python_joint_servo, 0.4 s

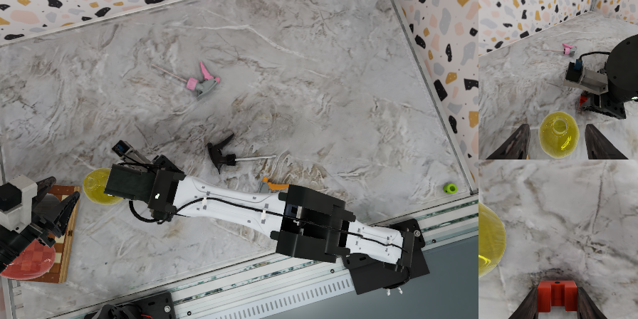R joints 61 140 114 -39 14 27, 310 177 25, 42 25 -88, 52 -85 1, 36. L joints 32 73 48 -42 60 63, 291 311 187, 62 -64 -44, -71 -70 1, 53. Camera 155 0 764, 17 -4 -98, -27 -96 0
right.servo_j([1.070, 2.443, 1.996, -0.687, 0.242, 0.465])
right.gripper.move(0.036)
left.servo_j([0.562, 1.274, 0.840, -0.731, 1.055, 1.097])
left.gripper.move(0.053)

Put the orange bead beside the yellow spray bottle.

right.servo_j([1.070, 2.434, 1.990, -0.689, 0.243, 0.465])
right.gripper.move(0.056)
